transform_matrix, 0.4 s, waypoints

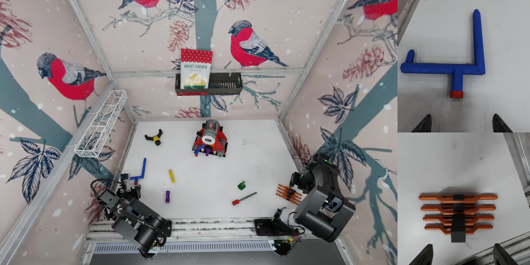R 159 -439 91, 2 -4 -100, -52 -86 2, 59. L 200 433 47, 75 5 -66, 11 -99 5, 59. Camera -124 54 897, 64 1 -77, -1 -100 -2
right matrix: 0.855 -0.518 0.017 0.159 -0.517 -0.855 -0.035 -0.439 0.033 0.022 -0.999 0.091; gripper: 0.059
left matrix: 0.649 0.108 0.753 0.200 0.107 -0.993 0.050 0.433 0.753 0.048 -0.656 0.047; gripper: 0.059

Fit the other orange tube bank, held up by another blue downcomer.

right matrix: 0.851 -0.525 -0.001 0.155 -0.524 -0.851 -0.009 -0.433 0.004 0.008 -1.000 0.086; gripper: 0.060
left matrix: 0.636 0.107 0.764 0.204 0.080 -0.994 0.073 0.439 0.768 0.015 -0.641 0.050
